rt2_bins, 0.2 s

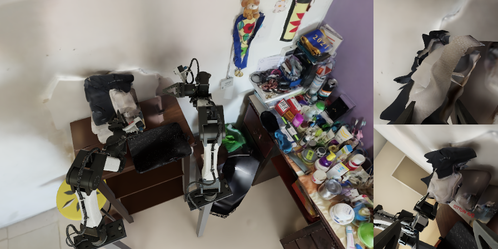R 454 -214 769, 32 95 0, 60 -20 -77, 93. L 446 20 716, 95 -24 19, 13 -24 -96, 46. Camera -297 -27 1678, 50 -20 -84, -36 -93 0

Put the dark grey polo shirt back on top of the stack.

0 128 128 128 128 128 128 1 128 128 128 128 127 129 238
